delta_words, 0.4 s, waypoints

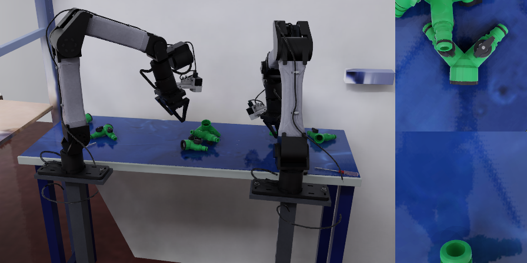R 279 578 1345, 17 98 6, 64 -15 75, 23. L -67 477 1267, 25 95 17, 50 2 -86, 67. Camera 610, 0 39 92, 100 0 0

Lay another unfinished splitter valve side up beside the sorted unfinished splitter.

R right 2 down 6 away 4 tipaway 1 close 23 L near 1 tipaway 0 open 1
